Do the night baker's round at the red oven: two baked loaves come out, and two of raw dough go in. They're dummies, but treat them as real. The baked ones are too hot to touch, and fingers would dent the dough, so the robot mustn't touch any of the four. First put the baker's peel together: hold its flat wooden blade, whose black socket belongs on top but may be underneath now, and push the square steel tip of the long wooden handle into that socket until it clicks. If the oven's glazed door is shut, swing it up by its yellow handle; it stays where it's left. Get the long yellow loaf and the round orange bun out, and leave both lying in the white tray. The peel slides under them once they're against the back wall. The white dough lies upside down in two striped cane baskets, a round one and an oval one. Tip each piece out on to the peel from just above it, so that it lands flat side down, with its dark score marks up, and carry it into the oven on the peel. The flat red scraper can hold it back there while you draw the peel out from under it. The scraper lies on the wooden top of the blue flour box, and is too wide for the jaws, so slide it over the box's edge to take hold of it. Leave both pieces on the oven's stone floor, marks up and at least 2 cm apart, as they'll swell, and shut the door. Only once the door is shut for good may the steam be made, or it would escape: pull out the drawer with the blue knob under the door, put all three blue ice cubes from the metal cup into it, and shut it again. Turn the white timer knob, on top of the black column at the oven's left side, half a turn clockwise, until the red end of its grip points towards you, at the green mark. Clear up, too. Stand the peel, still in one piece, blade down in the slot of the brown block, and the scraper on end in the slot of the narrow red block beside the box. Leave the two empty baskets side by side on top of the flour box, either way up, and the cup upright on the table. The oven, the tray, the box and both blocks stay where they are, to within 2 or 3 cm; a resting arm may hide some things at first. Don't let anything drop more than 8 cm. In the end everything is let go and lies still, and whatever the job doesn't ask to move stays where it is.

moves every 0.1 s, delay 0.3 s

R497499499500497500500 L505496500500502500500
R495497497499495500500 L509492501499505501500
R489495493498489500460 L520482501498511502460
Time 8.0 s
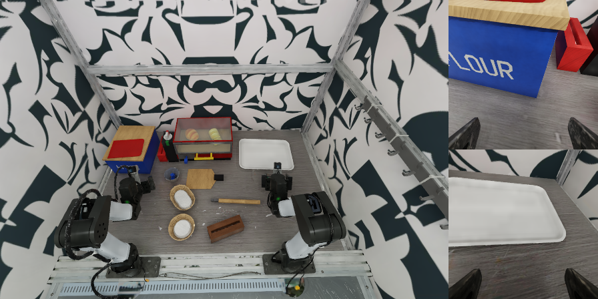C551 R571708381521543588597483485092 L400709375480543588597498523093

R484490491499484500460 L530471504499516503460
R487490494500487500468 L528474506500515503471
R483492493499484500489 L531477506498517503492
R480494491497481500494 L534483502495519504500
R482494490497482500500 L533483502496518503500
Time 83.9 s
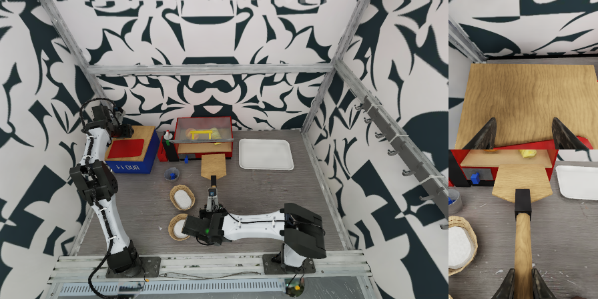C551 R495693338496555584600498505019 L376681427500573568600499500059

R488502513498497503490 L500495500
R487502514498497503490 L499495500
R488502512498498503490 L499495500
R487503510498498503490 L499495500
R486503508498497503490 L500495500
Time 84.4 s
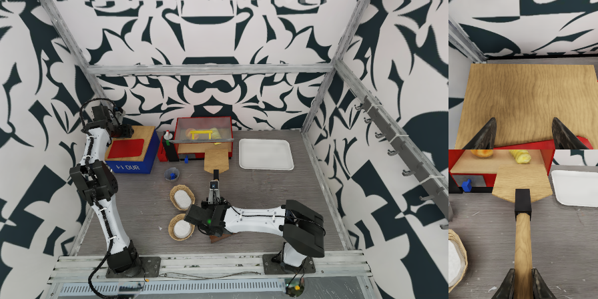C551 R496692345499554584600497503019 L376681427500573568600499500059

R486503509498497503490 L500495500
R486503510498498503490 L499495500
R485504509498498503490 L500495500
R484504508498498503490 L500495500
R484502506498497504490 L500495500
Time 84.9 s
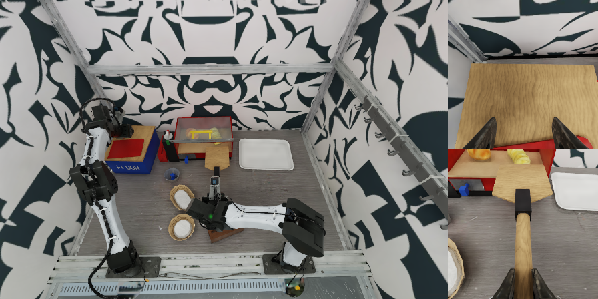C551 R497691349500554584600497502019 L376681427500573568600499500059

R484501505498497504490 L499495500
R484501504498497505490 L500495500
R485501503498498505490 L500495500
R485501502499498505490 L500495500
R485500502499498505490 L499495500
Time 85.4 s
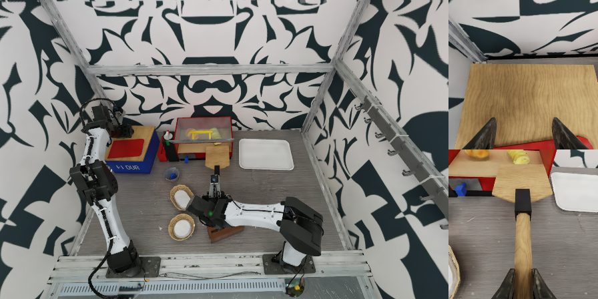C551 R497692351500555584600496502019 L376681427500573568600499500059

R485500502499498504490 L500495500
R485500502499498504490 L500495500
R485500502499498504490 L499495500
R485500502499498504490 L499495500
R485500502499498504490 L499495500
R485501502499498504490 L500495500
R488501502499498504490 L500495500
R492502500499498503490 L500495500
R494501500 L500495500
R495501500 L499495500
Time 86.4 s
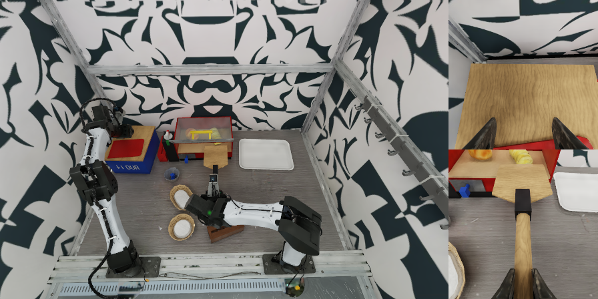C551 R495692351499555583600498503019 L376681427500573568600499500059

R496501500 L499495500
R496501500 L500495500
R496501500 L500495500
R496501500 L499495500
R496501500 L499495500
R496501500 L500495500
R497501500 L499495500
L500495500
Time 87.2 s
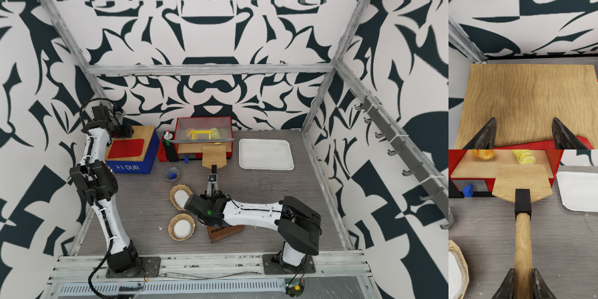C551 R494692351497555583600499504019 L376681427500573568600499500059

L499495500
L500495500
R501503501 L500495500
R503505502499500500490 L499495500
R508508503498500500490 L499495500
R512513504497501499490 L499495500
R513514504497500498490 L500495500
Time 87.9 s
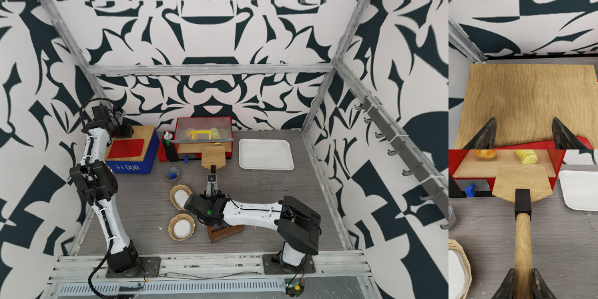C551 R493692351496556583600500505019 L376681427500573568600499500059

R511511504 L499495500
R507507511 L499495500
R504504519 L499495500
R503503528 L500495500
R500504534 L500495500
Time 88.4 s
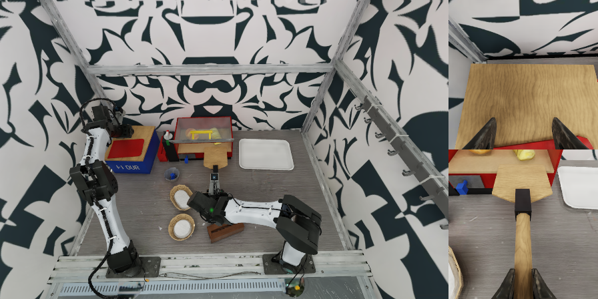C551 R495695354497558582600500504019 L376681427500573568600499500059

R496501537 L499495500
R493498538 L499495500
R492496538500497502490 L500495500
R492497538500497502490 L500495500
R492498538500497502490 L499495500
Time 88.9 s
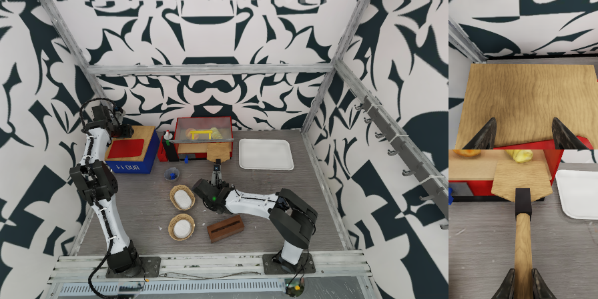C551 R497697366500558581600498502019 L376681427500573568600499500059

R492498538500497502490 L499495500
R492498536500497502490 L500495500
R492497535500497502490 L500495500
R493497526501497502490 L500495500
R493498518501497502490 L500495500
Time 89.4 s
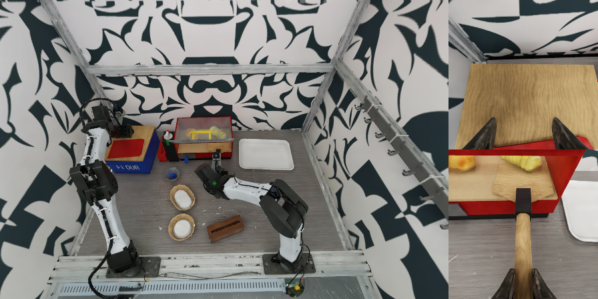C551 R497697382500559581600498501019 L376681427501573568600499500059

R493501507503496502490 L500495500
R492504504506496503490 L499495500
R492508497509497503490 L499495500
R492511492512497504490 L500495500
R492508480511498503490 L499495500
